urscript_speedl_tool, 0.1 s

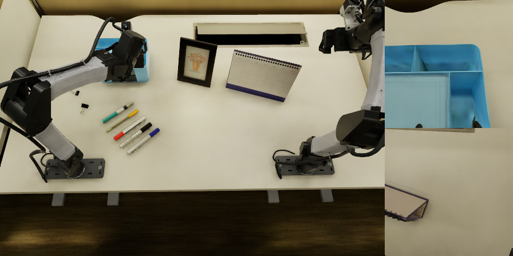R 445 674 588, 0 89 46, 100 -2 4, 92. L -207 819 680, -5 62 78, 100 3 4, 36. Camera 972, 1 91 42, 100 -1 0

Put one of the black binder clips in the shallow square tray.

speedl(in_tool([0.000, 0.000, 0.000, 0.00, 0.00, 0.00]), a=5) # right
rq_move(0) # right
speedl(in_tool([-0.019, -0.120, -0.073, 0.00, -0.23, -0.03]), a=5) # left
rq_move(147) # left
